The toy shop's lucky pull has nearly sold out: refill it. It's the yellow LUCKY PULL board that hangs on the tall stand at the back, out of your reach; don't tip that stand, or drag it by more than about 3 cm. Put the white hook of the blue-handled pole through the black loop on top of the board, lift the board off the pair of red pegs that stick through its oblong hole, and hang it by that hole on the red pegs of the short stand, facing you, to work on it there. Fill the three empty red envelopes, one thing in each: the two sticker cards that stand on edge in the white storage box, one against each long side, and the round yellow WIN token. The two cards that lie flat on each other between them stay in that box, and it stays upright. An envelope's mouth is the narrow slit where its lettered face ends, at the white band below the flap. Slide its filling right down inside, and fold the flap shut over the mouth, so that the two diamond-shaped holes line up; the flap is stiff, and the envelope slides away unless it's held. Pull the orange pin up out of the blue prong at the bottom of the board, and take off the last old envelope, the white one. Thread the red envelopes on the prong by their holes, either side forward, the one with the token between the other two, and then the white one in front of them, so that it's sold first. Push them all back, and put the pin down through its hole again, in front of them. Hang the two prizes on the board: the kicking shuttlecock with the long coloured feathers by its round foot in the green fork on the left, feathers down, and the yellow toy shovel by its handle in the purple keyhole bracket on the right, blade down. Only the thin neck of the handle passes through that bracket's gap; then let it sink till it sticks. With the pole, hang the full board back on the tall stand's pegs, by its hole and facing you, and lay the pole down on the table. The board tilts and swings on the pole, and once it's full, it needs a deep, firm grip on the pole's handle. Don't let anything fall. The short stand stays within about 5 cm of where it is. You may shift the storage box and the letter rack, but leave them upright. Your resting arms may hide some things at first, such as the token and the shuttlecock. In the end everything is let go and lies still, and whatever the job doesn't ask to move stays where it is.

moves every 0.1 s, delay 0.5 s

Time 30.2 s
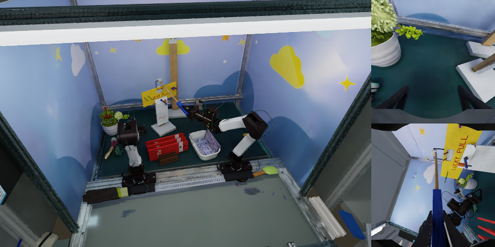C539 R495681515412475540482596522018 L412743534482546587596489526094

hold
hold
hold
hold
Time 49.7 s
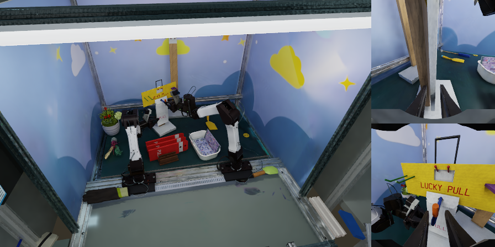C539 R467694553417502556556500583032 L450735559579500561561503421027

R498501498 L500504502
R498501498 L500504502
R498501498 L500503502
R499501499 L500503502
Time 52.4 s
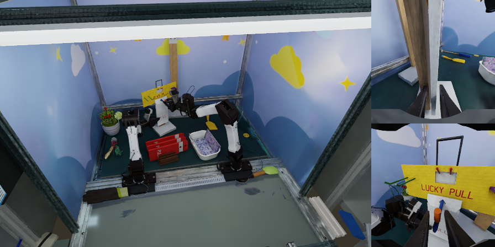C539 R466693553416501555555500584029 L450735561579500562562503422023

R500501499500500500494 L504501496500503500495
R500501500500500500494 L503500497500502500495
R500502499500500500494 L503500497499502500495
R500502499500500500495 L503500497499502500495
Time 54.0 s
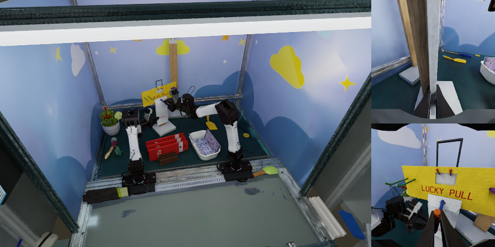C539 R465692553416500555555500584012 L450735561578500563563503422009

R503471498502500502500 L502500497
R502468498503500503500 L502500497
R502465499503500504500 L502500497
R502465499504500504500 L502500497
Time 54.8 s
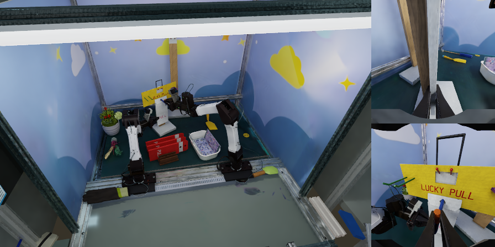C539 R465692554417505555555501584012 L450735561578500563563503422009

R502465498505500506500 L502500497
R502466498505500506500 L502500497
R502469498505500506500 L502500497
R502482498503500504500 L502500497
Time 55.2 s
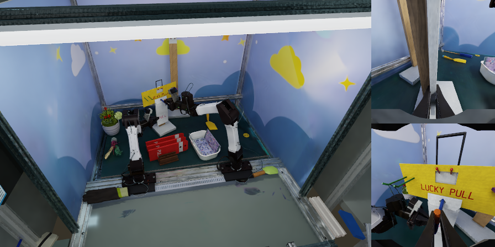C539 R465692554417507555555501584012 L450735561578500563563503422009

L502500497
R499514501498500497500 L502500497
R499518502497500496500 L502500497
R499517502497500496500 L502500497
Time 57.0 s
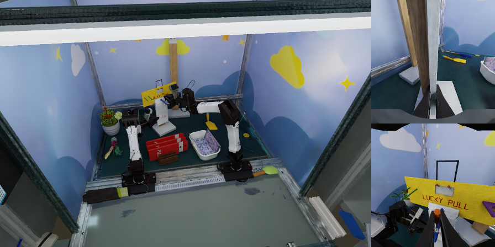C539 R466683553416500555555500584012 L450735561578500562562503422009

L502500497
L502500497
R499508509496506496490 L500503494496502502490
R497517517492511492490 L498505491494502504491
R491512523491513491490 L496502489493502505492
R488501524492514492490 L493499489493502506492
R493502519493511493490 L493500490494501504492
R494498514495509495490 L492500492496500503492
R495494511496508498490 L491498494498499502492
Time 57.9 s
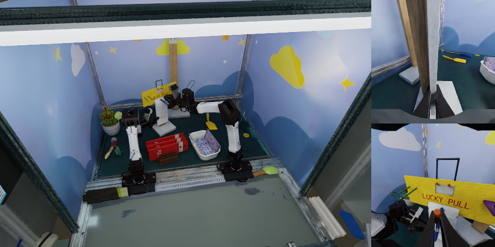C539 R465685554417503556556500583012 L450735561578501562562503422009

R494490512498507499490 L492496495
R495491509498506500490 L492495495499499502492
R495491507499504501490 L492496496
R495490506499503501490 L493496496
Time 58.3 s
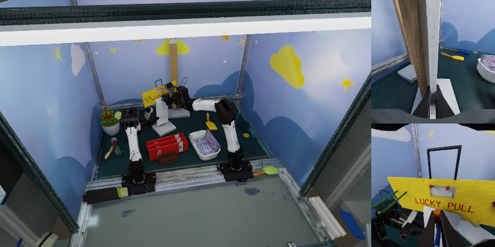C539 R461686560423512563563500577012 L450734560579508561561502421009

R495490506499503502490 L493496497
R494489505500502502490 L493496497
R494488504 L493496497
R494487504502501502490 L494497498
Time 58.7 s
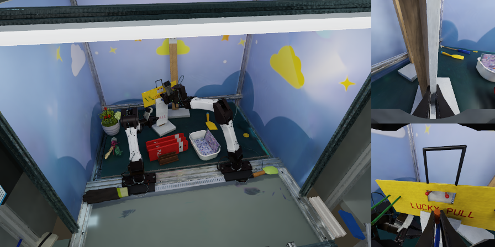C539 R459686563427516566567500574012 L450734559579510560561502420009

R497488502 L496497498
R498489501 L497497498
R499488501502501502490 L498497498
R499488501502501502490 L499496499
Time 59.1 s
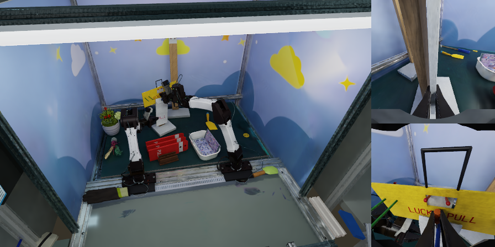C539 R457685565427516567568500574012 L449734559579511560561501420009

R499488501502501503490 L499496500
R499488501502501503490 L499496500
R499489501502501503490 L499497500
R499490501 L499497500
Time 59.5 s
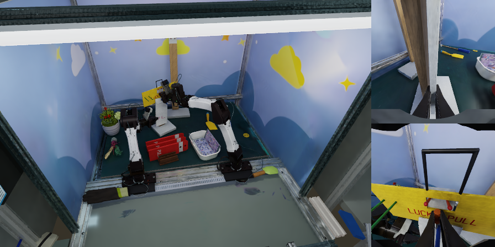C539 R456685565427516567568500574012 L449734558579512560561501421009

R500492501 L499497501
R501495501 L499497501
R501497501 L500497501
L500497501
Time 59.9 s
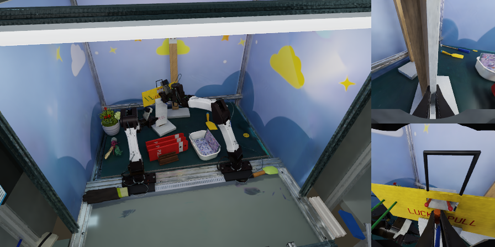C539 R456685565427516567568500574012 L449734558579512561561501421009

L500497501
L500497501
L500497501
L500498501
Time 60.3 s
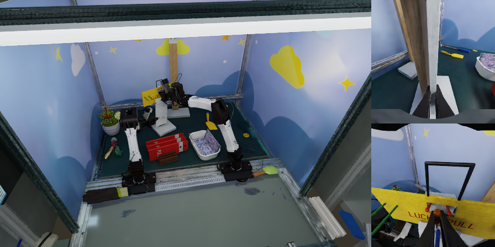C539 R456682565428514568568500573012 L449734558579512561561501421009

hold
hold
hold
hold
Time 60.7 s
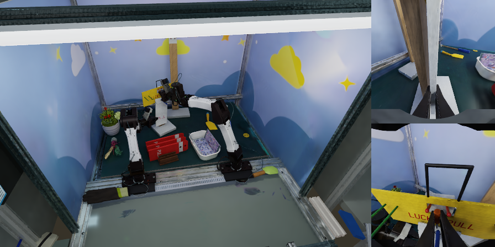C539 R456682565428513568568500573012 L449734558579511561561501421009

hold
L503498497
L507498494
L509498491
L510498490
L511499490
L512499489500499500492
L513500488
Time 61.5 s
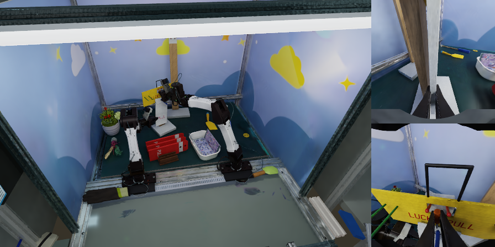C539 R456682565428513568568500573012 L449734558579511561561502421009

L513499488
L513499488
L513499488
L513500488
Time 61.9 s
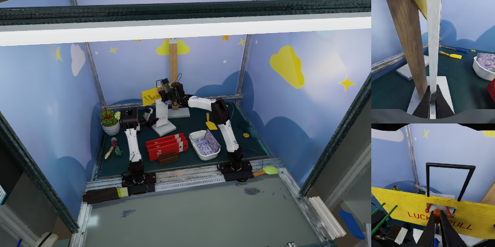C539 R456682565428513568568500573012 L451733554579511560560502420009

L513500488
L513500487500497499492
L513499488500497499492
L509499493500497499492
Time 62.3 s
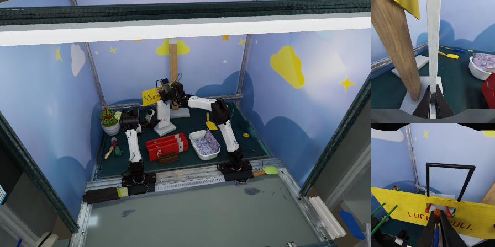C539 R456682565428513568568500573012 L454733549580511560560502420009

L507499494
L506499495
L507500493
L507500495
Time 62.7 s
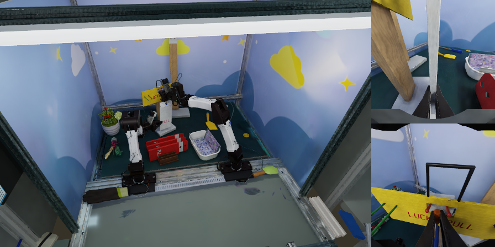C539 R456682565428513568568500573012 L459733544580511560560502420009

L506501495
L505502495499498501492
L506503494
L506502494
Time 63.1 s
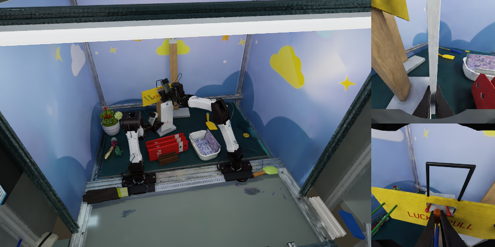C539 R456682565428513568568500573012 L461733542579510560560502420009

L504504496
L503505498
L501504500
L502503500
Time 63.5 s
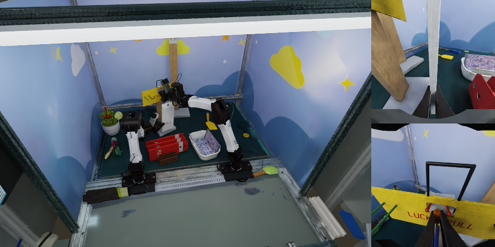C539 R456682565428513568568500573012 L462733540579510560560503420009

L502503500
L502503500
L501503500
hold
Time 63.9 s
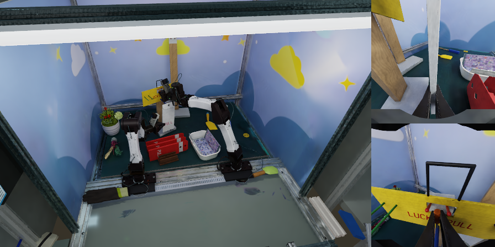C539 R456682565428513568568500573012 L463733538579510560560502420009

hold
hold
hold
hold
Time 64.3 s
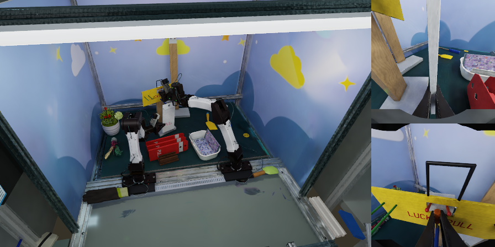C539 R456683565428513568568500573012 L464733538579511561561502421009

hold
hold
hold
R509494495
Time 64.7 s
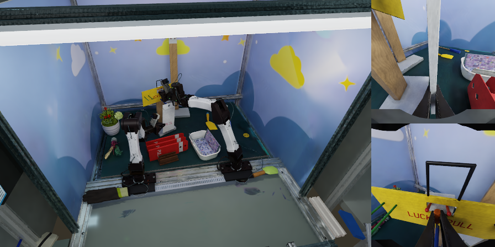C539 R456683565428513568568500573012 L464734539578511562562502421009

R518488490
R529491483497499498490
R536492478495499497490
R538493478494500496490
R541490484491501493490
R542489489487502490490
R532492494489501492490
R531494497487502491490
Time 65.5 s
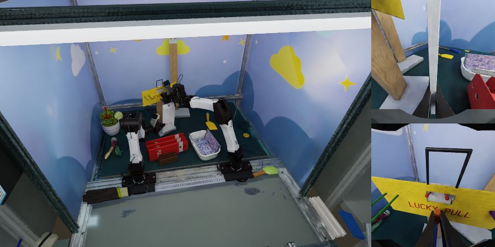C539 R460685562428519567568500573012 L464734539578511562562502421009

R531496497485502489490
R535498498482503486490
R539501499481503485490
R539517500480503483490
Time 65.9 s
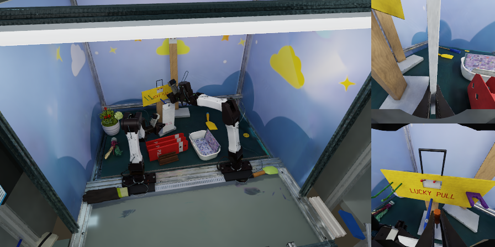C539 R472683557431530566569501572012 L464734539578511562562502421009

R537535500477502481490
R535546500476502480490 L504505490494501502492
R535545500477501480490 L507510481489502504492
R531540499480501483490 L504496479489502507492
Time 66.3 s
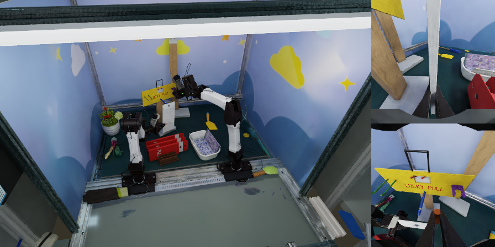C539 R482678557436543564572504569012 L464734539578511562562502421009

R528535499483500486490 L498483484491501509492
R524532498486500488490 L493474487493500510492
R517525498489499491490 L493481493493500508492
R516526500490499491490 L493485490489500509492
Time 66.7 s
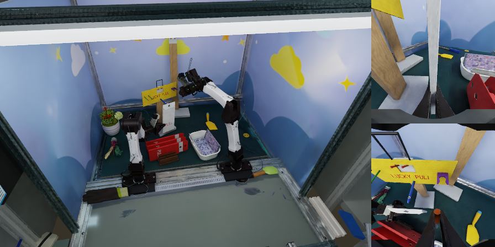C539 R492681559445560558575505566012 L464734538578512561562502421009

R516529503490499491490 L492487485486499511492
R519533505489500490490 L490479480485499513492
R516528504491500492490 L491483483488499511492
R517530504491500491490 L492489477485500512492
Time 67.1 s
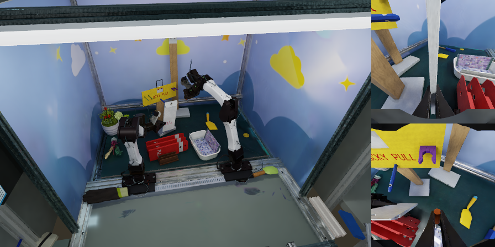C539 R502692560458578547579506562012 L466723531579518558558505419009

R518533504490500491490 L493496470481499513492
R522541506489501489490 L494490464480500515492
R518536505490500490490 L495491471485500512492
R518539503490500490490 L498492468486501512492
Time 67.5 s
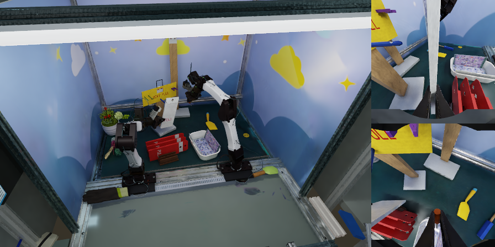C539 R507700561465585539580505560012 L465712527578528556557508418009

R518541502489500490490 L500497463484501513492
R521546503488500489490 L501490458484501514492
R517539503490500491490 L499489467488500511492
R518541502490500490490 L499493465488500512492
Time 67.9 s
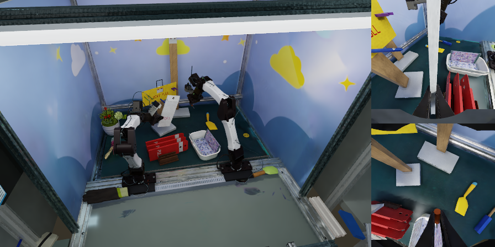C539 R512708563472590533582504557012 L463704521574541553556506418009

R518542501490500490490 L500500461485500513492
R521547501488500490490 L503497456485501515492
R518539501490500491490 L499497466489500512492
R517541502491500492490 L498502466489499513492
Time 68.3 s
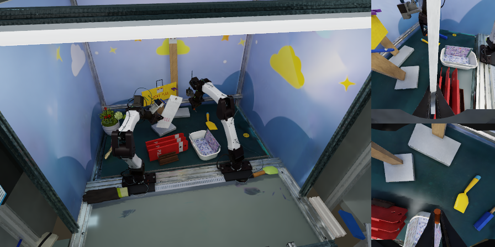C539 R516717564479594525583504556012 L464699512570554548554505416009

R516541503491500492490 L497508465487499514492
R517547505491500492490 L500508461486499516492
R516553509491501492490 L499511460486499518492
R515554510492501493490 L497517459485498521492
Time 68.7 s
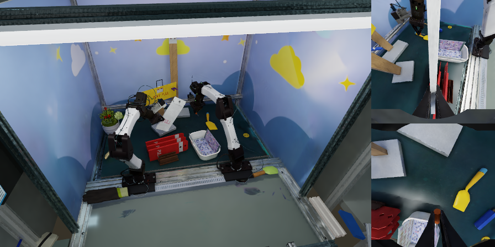C539 R520728565486597518584503554012 L467695501565565541550504414009

R511541508495500495490 L493518469487497518492
R508538503496499496490 L488524474487496521492
R507537499496498496490 L486530477487496524492
R506537497496498497490 L486538478487499527492
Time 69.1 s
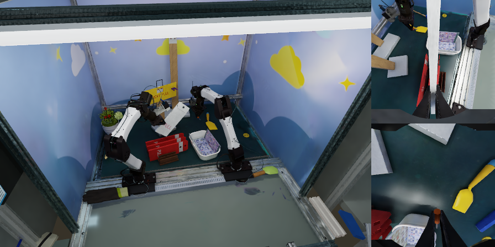C539 R523737566491599511585502553012 L469696492559574534546503411009

R506537496496498497490 L484543481487499529492
R505531495495498497490 L479547487488500529492
R503524495495498498490 L479544492489501528492
R503518495496498498490 L480532495492500522492
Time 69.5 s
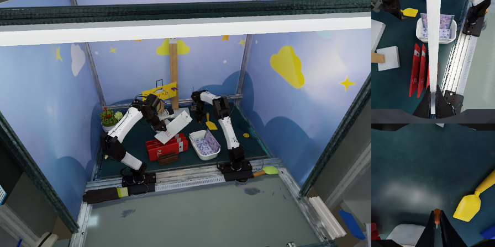C539 R526751568496600506586501551012 L471701480545587522542502409009

R503514494496498498490 L483526497493500518492
R504511494496498498490 L484522498494500515492
R503509495496498498490 L485522498494500514492
R503509495496498498490 L487520498494501513492
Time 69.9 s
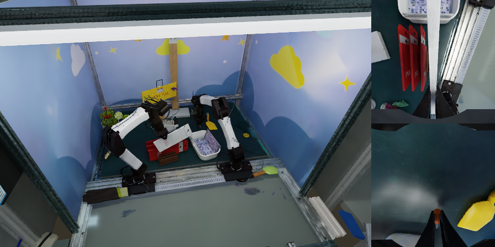C539 R527759567497600503586501551012 L470713475524597511537501407009

R504509495496498498490 L489516499495501512492
R503508495497498498490 L490511499496501509492
R503505497 L490510498496501509492
R502502498 L489510496495500509492
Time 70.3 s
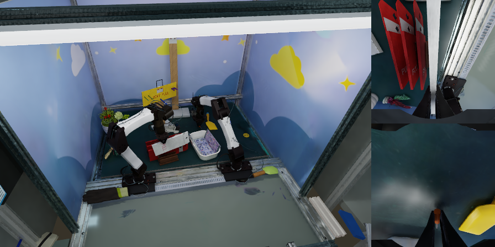C539 R527761567498600503586501551012 L467720475510599506536502407009

R502501498 L488512496495500510492
R502501498 L488513495494500510492
R501500498 L488510495495500509492
L490507496496500507492
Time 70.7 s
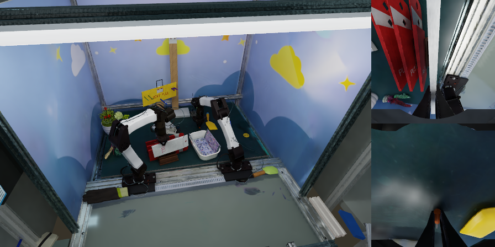C539 R527763567498600501585501552012 L466724476504600503535501406009

L490504496497500506492
L491503496497500506492
L490503496496500506492
L490503495496500506492
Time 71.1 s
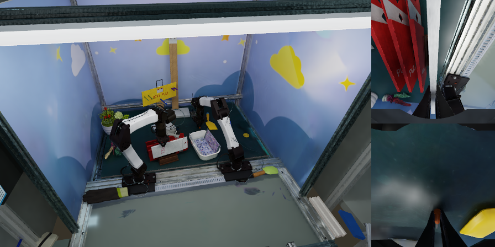C539 R527763566499600501585501553012 L465727476501600501535501406009

L491503495496500506492
L493501495497500505492
L494500496498500503492
L496500498
